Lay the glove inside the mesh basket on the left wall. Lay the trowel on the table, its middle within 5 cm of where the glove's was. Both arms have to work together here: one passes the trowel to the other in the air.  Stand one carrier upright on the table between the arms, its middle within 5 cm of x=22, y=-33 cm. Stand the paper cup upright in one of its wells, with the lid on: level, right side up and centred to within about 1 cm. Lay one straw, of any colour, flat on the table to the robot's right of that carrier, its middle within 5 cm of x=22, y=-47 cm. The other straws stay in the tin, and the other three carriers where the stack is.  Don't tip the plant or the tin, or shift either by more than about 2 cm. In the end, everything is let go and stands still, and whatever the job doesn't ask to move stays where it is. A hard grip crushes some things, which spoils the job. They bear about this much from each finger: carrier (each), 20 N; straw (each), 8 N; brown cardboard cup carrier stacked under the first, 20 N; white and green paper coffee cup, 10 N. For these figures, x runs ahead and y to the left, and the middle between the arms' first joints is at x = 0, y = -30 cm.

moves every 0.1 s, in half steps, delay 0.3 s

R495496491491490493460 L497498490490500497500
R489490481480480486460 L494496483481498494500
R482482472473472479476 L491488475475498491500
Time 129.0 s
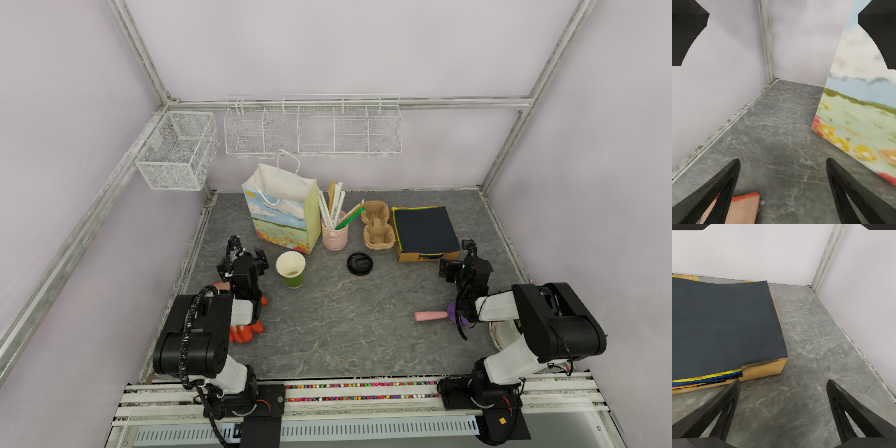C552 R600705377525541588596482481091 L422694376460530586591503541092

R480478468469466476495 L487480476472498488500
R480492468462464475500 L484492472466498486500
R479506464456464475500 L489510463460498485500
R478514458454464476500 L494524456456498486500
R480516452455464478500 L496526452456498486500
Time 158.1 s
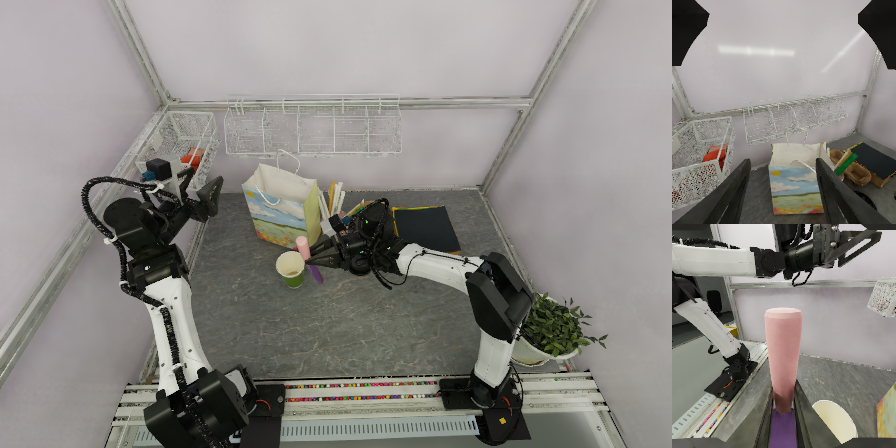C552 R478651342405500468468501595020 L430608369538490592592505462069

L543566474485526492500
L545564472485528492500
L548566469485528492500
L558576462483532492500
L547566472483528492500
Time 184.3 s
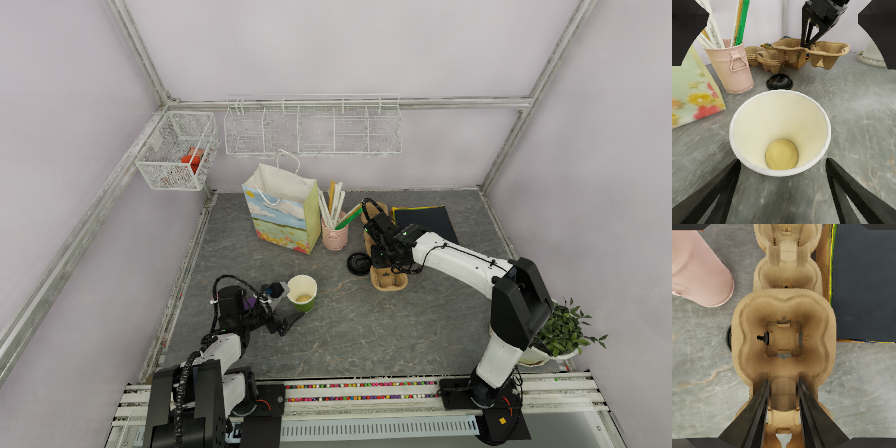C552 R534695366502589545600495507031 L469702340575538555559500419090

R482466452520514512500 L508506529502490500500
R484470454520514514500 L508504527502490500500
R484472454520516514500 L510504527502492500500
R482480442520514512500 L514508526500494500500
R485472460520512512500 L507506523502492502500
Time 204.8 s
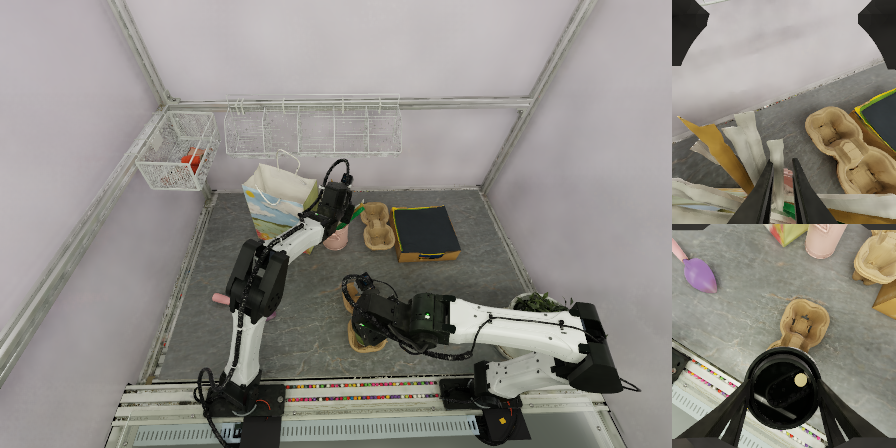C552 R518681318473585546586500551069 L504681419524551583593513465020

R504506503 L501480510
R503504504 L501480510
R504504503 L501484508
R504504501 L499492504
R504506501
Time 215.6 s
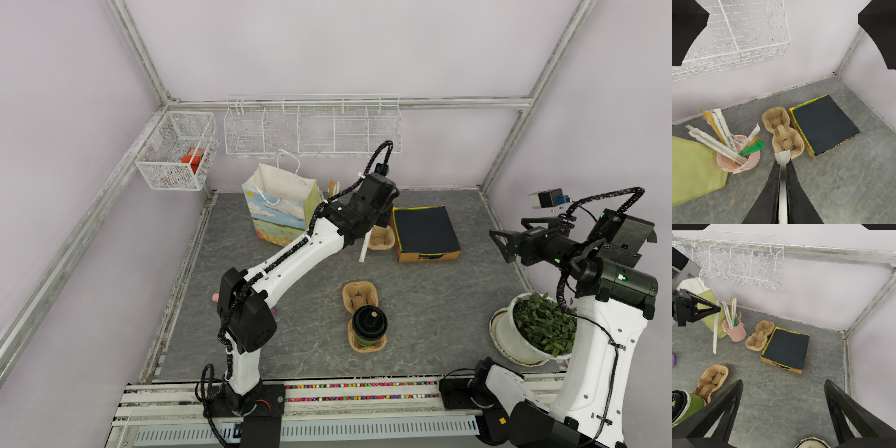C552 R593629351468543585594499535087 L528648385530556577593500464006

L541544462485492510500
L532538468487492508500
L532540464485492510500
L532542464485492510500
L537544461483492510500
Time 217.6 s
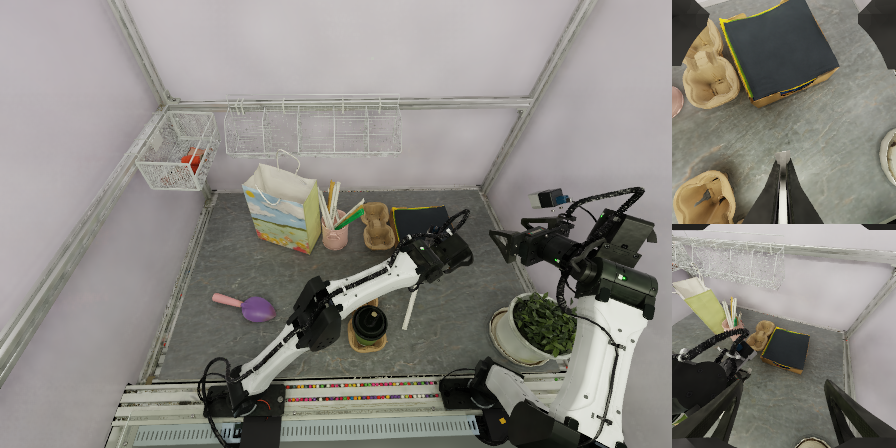C552 R593629351468543585594499535087 L561688356520584550593499464006

L504592497
L500598498
L500572498500500500500
L502552500500500500500
L498546500500498502500
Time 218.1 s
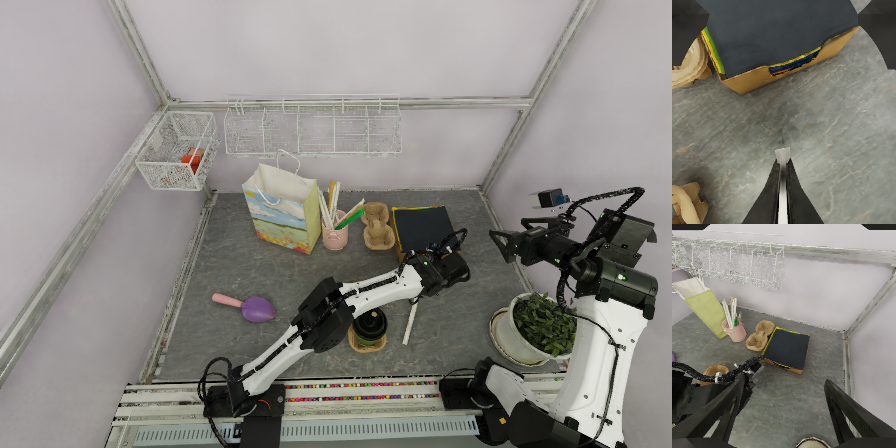C552 R593629351468543585594500535087 L562706353519587547593499464006

L494548497499498504500
L485554494495498509500
L483548492495498511500
L481538490494500513500
L481530490495500511500
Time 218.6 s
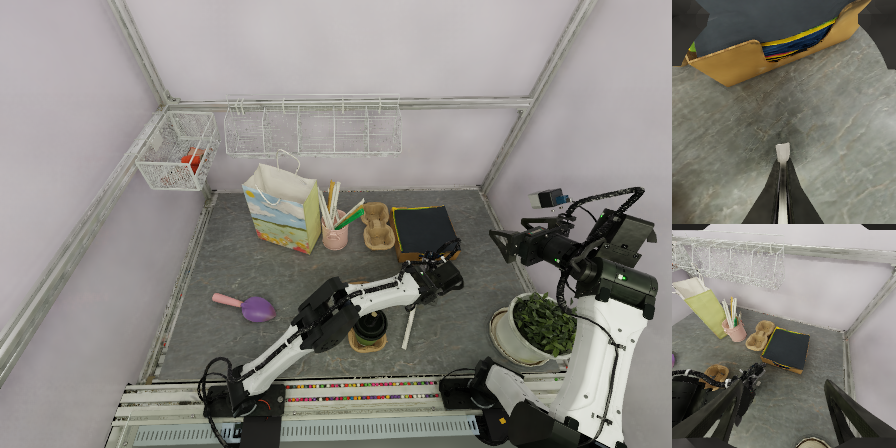C552 R593629351468543585594500535087 L563712354521586547593497464006

L481526492495500511500
L481526492495500511500
L483520492495500511500
L485520494495498511523
L485520494495498511523
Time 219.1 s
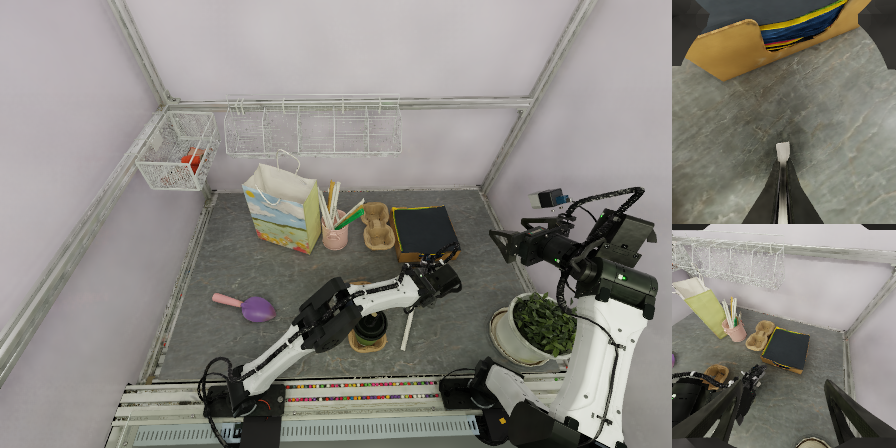C552 R593629351468543585594500535087 L562715353520586547593498464006

L485518494495500509513
L489508495497500506500
L496498499
L498496500
L500462502
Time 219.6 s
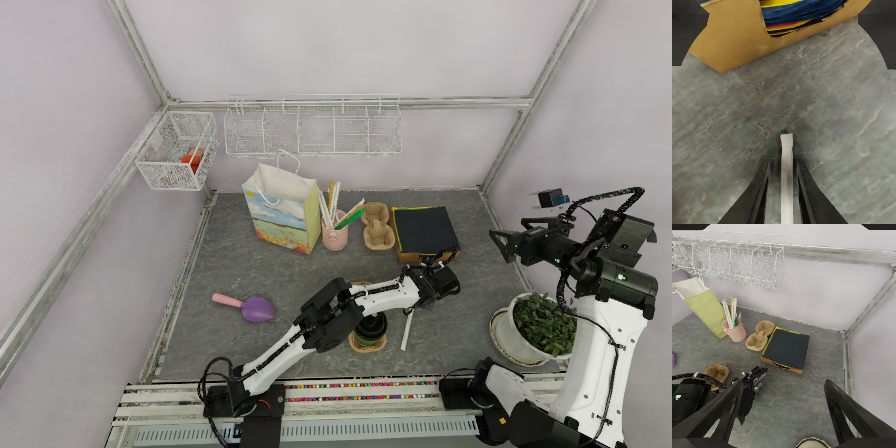C552 R593629351468543585594500535087 L561718353516588545593501464029

L502430502
L487398510505500495500
L468380514507502495500
L436366522513504494500
L418346537521506489500
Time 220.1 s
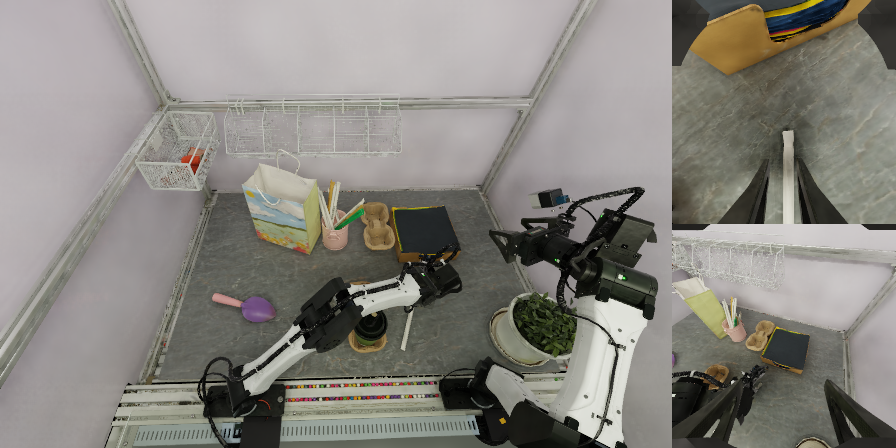C552 R593629351468543585594500535087 L561713353516588545593502464029

L434376537519504489500
L439378546525506489500
L439384544527510488500
L417378543527512492500
L408354552531510488500
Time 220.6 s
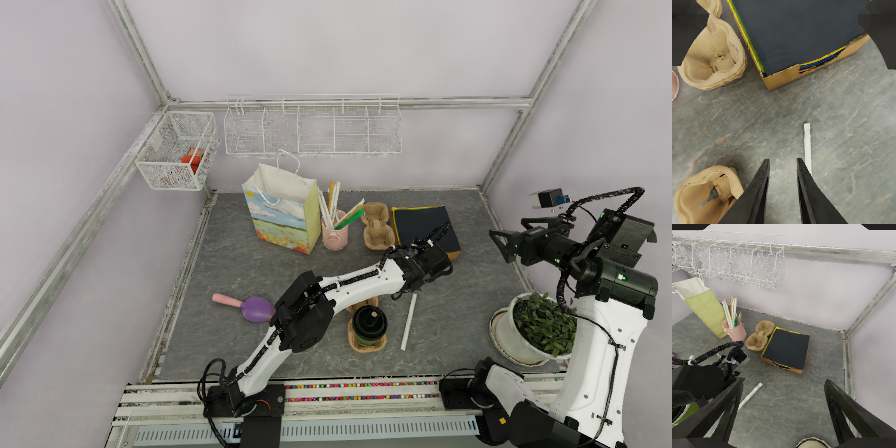C552 R593629351468543585594500535087 L549692357520584550593501463029

L439374544526508486500
L463408527521506487500
L479446513513502490500
L486472504507502493500
L492472501507502493500
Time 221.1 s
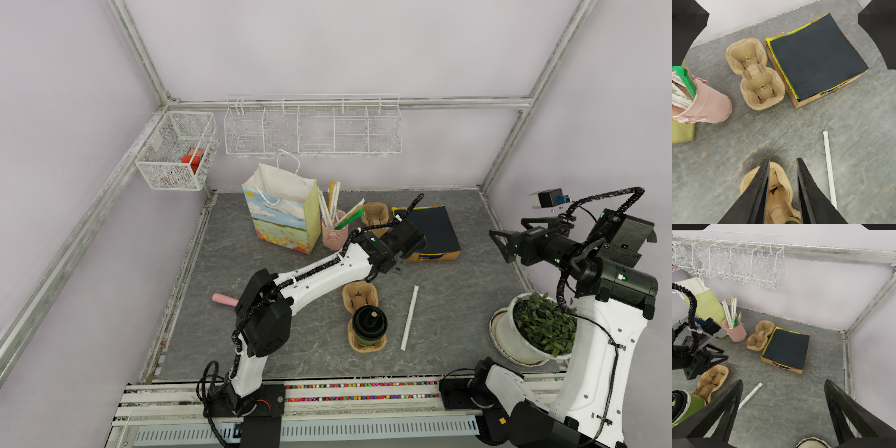C552 R593629351468543585594500535087 L534674365524577559592502460029

L494466503507502491500
L495462505509502491500
L495462505509502491500
L495462505509502491500
L497466504507500491500
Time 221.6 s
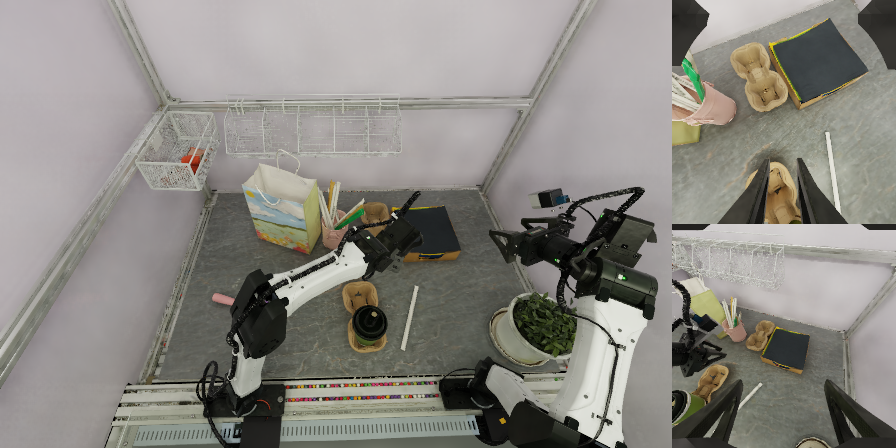C552 R593629351468543585594500535087 L534675364523578558591503460029

L501478506505500493500
L503494504
L502506502
L502508500
L500508500
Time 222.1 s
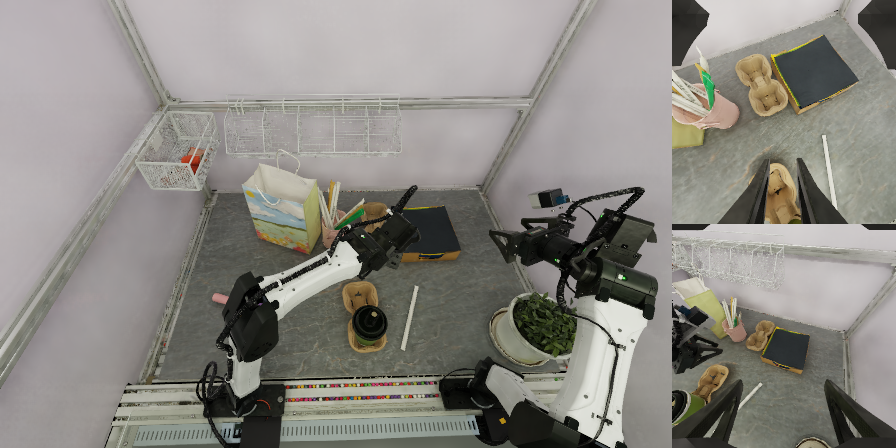C552 R593629351468543585594500535087 L533669365526575561591501459029

L500506500
L500506500
L500506500
L500504500
L500504500
L500504500
L500504500
L500504500
L500504500
L500504500
L500504500
hold
L500504500
hold
L500504500
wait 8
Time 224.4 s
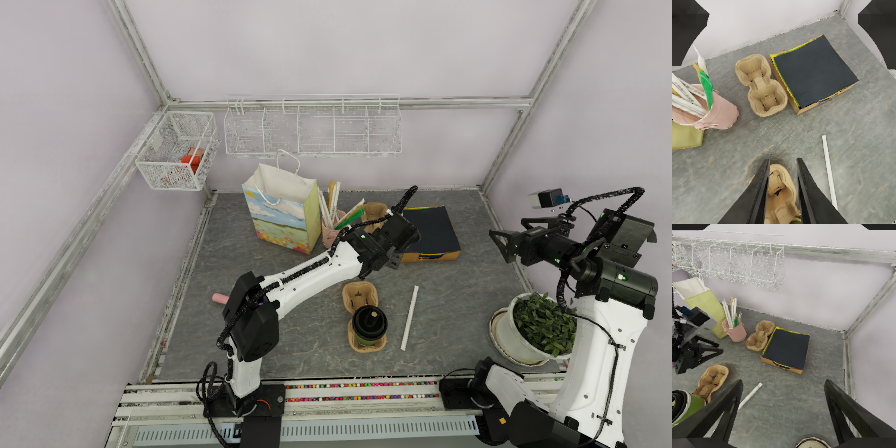C552 R593629351468543585594500535087 L533670365526575561591501459029

done
